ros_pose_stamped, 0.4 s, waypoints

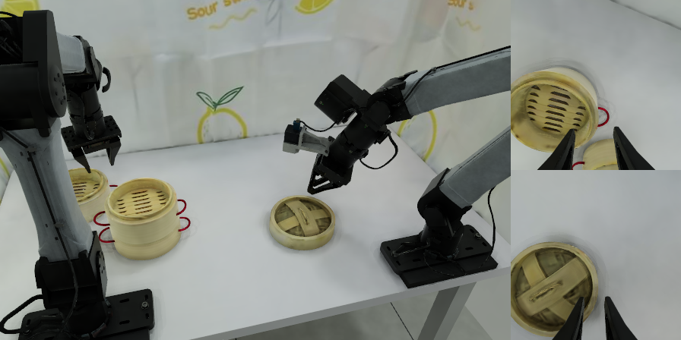R 177 -129 65, 24 40 -88, 85 -52 0, 24. L 330 294 87, 13 4 -99, 30 -95 0, 45. Camera -422 148 595, 77 -20 -60, -25 -97 0
right_pose: {position: {x: 0.1768, y: -0.1294, z: 0.0645}, orientation: {x: -0.846, y: -0.476, z: -0.209, w: 0.121}}
right_gripper: {position: 0.0244}
left_pose: {position: {x: 0.3299, y: 0.2943, z: 0.0868}, orientation: {x: -0.986, y: -0.150, z: -0.066, w: 0.009}}
left_gripper: {position: 0.0454}

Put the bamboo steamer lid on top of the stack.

right_pose: {position: {x: 0.1825, y: -0.1239, z: 0.0333}, orientation: {x: -0.840, y: -0.479, z: -0.220, w: 0.126}}
right_gripper: {position: 0.0243}
left_pose: {position: {x: 0.3294, y: 0.2948, z: 0.0486}, orientation: {x: -0.986, y: -0.149, z: -0.068, w: 0.007}}
left_gripper: {position: 0.0455}
